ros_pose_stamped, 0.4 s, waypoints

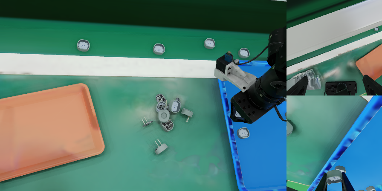R 322 -325 59, -8 -6 -99, 76 -64 -2, 25. L 189 353 302, 47 -1 -88, 0 -100 1, 95. Camera 0 1 705, 40 -15 -90, 25 -93 26
right_pose: {position: {x: 0.3215, y: -0.3252, z: 0.0590}, orientation: {x: 0.905, y: 0.421, z: -0.051, w: 0.011}}
right_gripper: {position: 0.0250}
left_pose: {position: {x: 0.1892, y: 0.3534, z: 0.3021}, orientation: {x: 0.970, y: -0.001, z: 0.242, w: 0.003}}
left_gripper: {position: 0.0946}

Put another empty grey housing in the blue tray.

right_pose: {position: {x: 0.3572, y: -0.3509, z: 0.0338}, orientation: {x: 0.902, y: 0.431, z: 0.012, w: 0.005}}
right_gripper: {position: 0.0143}
left_pose: {position: {x: 0.1892, y: 0.3533, z: 0.3022}, orientation: {x: 0.970, y: -0.001, z: 0.242, w: 0.003}}
